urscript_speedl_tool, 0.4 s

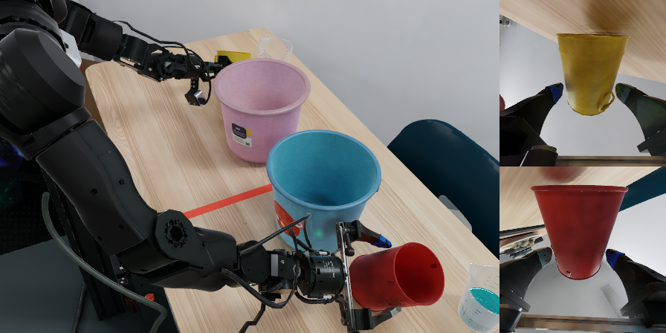R 228 641 402, 95 28 16, -4 -39 92, 93. L -57 655 1023, 73 40 56, -68 36 64, 89. Camera 746, 0 70 71, 100 0 0

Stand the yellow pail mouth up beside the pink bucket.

speedl(in_tool([0.021, -0.003, 0.009, 0.19, -0.05, -0.65]), a=5) # right
rq_move(15) # right
speedl(in_tool([0.015, -0.001, 0.012, -0.22, -0.07, 0.60]), a=5) # left
rq_move(26) # left
